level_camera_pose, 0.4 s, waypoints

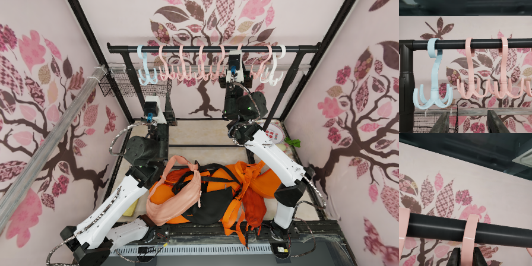R 123 252 515, 12 -52 85, 96 -16 -24, 10. L -124 326 413, 0 -48 88, 100 1 1, 40. Camera 906, 0 78 63, 100 0 0
R531563379512448585596484476010 L469581353500452588600501501040

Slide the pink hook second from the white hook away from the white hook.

R531563378514449584596485475004
